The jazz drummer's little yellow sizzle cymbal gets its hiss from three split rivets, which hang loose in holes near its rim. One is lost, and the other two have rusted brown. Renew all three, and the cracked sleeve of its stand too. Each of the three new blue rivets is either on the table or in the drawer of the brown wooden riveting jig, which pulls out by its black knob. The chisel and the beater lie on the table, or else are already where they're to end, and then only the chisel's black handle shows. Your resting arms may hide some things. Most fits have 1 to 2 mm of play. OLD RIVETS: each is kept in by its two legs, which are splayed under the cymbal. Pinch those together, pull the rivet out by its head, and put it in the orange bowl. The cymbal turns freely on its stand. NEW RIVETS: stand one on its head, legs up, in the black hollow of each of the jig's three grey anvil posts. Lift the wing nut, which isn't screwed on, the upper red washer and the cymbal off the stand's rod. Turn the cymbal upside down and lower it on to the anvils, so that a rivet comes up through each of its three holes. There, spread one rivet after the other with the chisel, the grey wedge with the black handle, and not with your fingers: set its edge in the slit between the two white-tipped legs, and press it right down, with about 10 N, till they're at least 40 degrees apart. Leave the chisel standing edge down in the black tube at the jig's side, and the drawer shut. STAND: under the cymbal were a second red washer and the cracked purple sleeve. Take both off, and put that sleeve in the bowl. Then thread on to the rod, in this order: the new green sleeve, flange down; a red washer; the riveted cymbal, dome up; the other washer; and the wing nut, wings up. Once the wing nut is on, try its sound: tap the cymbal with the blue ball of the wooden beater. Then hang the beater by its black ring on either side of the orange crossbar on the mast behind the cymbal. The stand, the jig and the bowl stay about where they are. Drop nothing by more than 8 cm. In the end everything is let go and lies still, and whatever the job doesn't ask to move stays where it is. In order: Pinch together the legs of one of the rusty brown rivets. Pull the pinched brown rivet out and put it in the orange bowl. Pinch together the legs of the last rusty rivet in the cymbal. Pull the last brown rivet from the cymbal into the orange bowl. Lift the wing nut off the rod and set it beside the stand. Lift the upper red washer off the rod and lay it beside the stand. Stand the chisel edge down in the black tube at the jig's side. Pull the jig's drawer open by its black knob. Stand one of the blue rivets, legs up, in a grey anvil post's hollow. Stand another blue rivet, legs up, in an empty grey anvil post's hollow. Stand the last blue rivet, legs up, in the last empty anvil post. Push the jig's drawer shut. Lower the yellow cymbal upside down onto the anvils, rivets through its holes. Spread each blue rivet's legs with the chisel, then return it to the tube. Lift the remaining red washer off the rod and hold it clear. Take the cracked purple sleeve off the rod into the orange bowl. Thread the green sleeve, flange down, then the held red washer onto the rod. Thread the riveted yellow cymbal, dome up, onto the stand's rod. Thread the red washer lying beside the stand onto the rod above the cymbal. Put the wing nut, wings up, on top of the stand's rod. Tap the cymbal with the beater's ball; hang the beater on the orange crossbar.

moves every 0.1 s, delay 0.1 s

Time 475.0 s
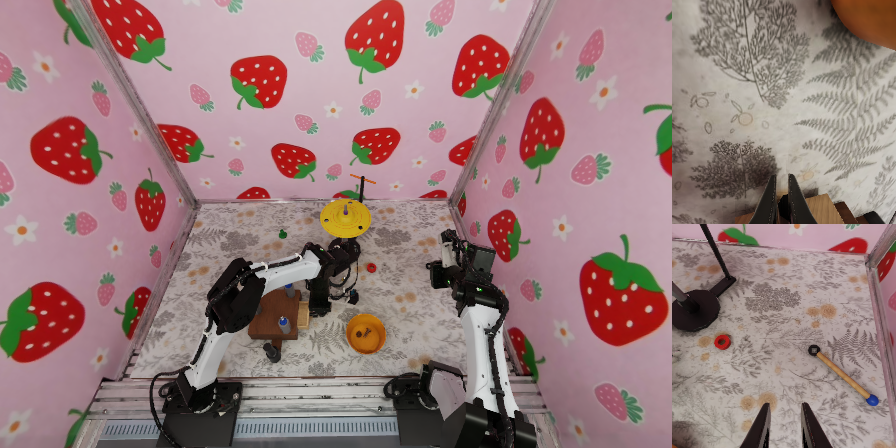C550 R571675356492566575599500511024 L486721338501597477498477403009

L483499496
L486499496
L487498496
L487498495
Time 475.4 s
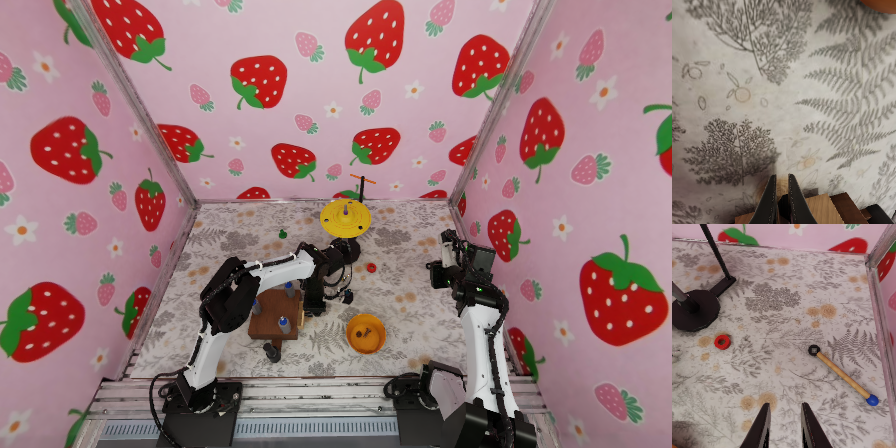C550 R571675356492566575599500511024 L483721338501597477498477403009

L486498495498500502500
L484498495497500502500
L487498495497500502500
L489499494497500502500
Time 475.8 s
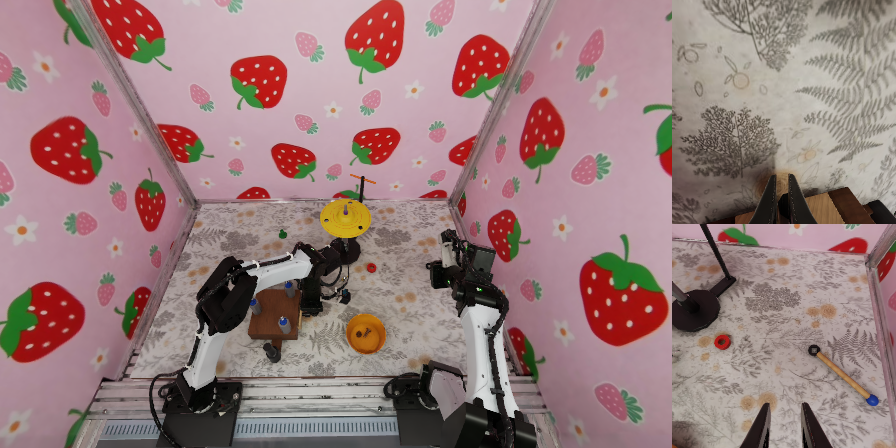C550 R571675356492566575599500511024 L480720338501597477498477403009

L491498494497500502500
L492498494497500502500
L492499493497500502500
L492499493497500502500
L493499493497500502500
L495498495
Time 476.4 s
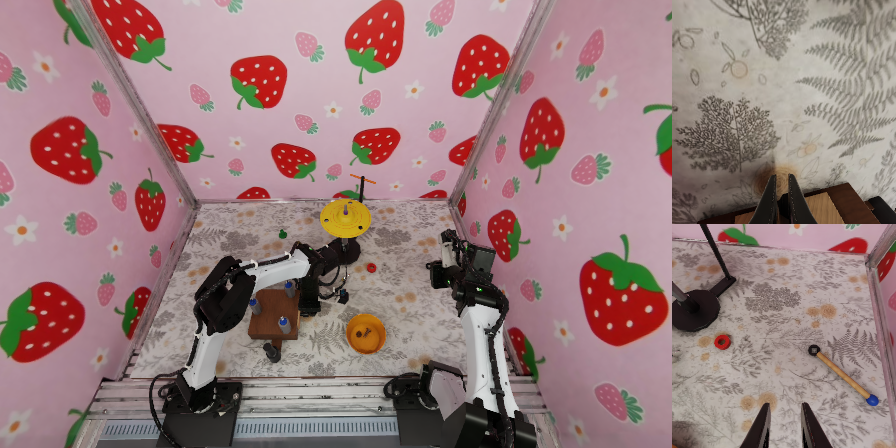C550 R571675356492566575599500511024 L479720338501597476498476403009

L496499495
L497499496
L498499497
L498499497
